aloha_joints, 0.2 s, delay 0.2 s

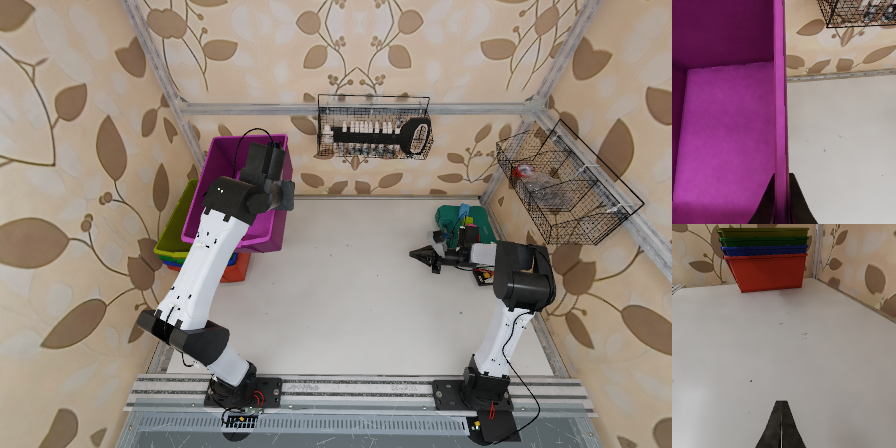R joints -9 117 63 -14 -78 -66, 394 -196 94, 22 96 -17, 97 -22 -2, 0. L joints -23 90 117 -69 -18 -11, 377 203 392, 77 0 -64, -5 -100 -6, 8. Camera -146 47 888, 65 2 -76, 1 -100 -1
[-0.399, 1.569, 2.050, -1.209, -0.308, -0.183, 0.09, -0.150, 2.040, 1.106, -0.243, -1.368, -1.153, 0.00]

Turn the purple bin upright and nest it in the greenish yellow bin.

[0.009, 1.763, 2.315, -1.294, -0.074, 0.112, 0.00, -0.150, 2.040, 1.106, -0.243, -1.368, -1.153, 0.00]
